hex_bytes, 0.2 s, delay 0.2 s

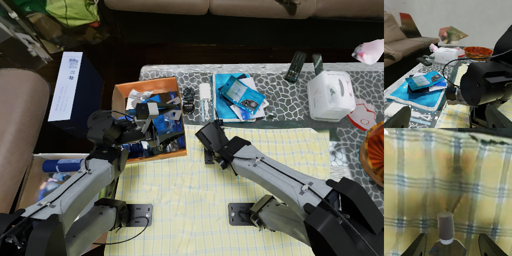R 99 680 160, 5 96 28, 100 -6 4, 60. L -42 480 206, 96 1 27, 27 -1 -96, 84. Camera 698, 0 93 36, 100 0 0

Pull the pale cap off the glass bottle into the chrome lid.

8247FB81F8077A980558B800800800800800800148
